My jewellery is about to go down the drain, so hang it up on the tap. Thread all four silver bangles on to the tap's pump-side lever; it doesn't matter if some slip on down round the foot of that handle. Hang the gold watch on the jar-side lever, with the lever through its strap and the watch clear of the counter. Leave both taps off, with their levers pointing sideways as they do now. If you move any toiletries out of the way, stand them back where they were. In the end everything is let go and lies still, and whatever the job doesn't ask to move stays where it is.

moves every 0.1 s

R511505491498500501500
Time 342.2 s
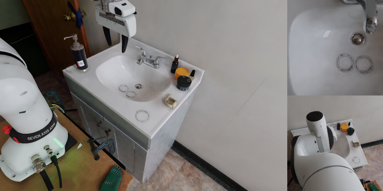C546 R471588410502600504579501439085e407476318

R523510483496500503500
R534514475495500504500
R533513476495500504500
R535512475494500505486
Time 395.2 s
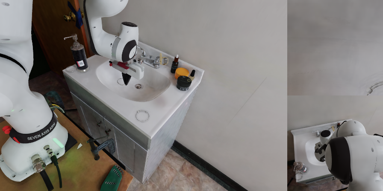C546 R480645412493600501417493556003e458493345

R500503502
R500503502
R500503502
R500503502
R500503502
R500503502
R501503502
R501502503
R502501503
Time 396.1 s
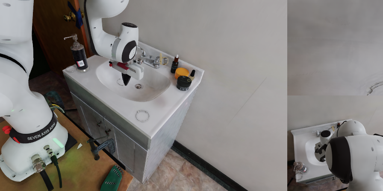C546 R479646412492600501417493556003e458493345

R502500503
R502500502
hold
hold
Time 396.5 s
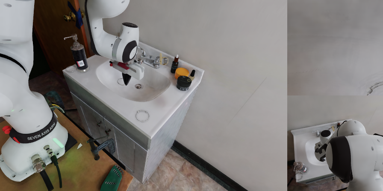C546 R480646413492600502417493556003e458493345

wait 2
R502478508496501493498
R504456517492503487498
R506439530488505482498
R507426539486506477498
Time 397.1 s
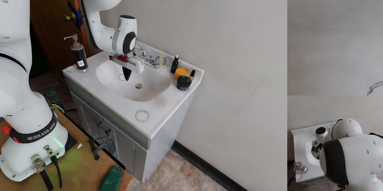C546 R481638419499600497418501557003e453491347

R509423546486506475498
R510425548486507475498
R512431549487508475498
R514437551488508476498
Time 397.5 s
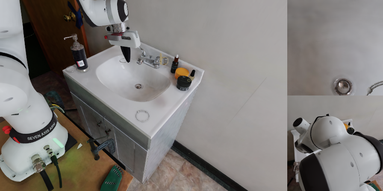C546 R482617434522596483424527558003e442488352

R516442554488508476498
R517446558489508476498
R518456560489508476498
R518464560490508477498
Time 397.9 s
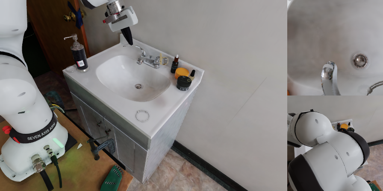C546 R486600449542586472435550557003e441492361

R521484553491508478498
R522500546492508479498
R520508533494507483498
R517515520496506488498
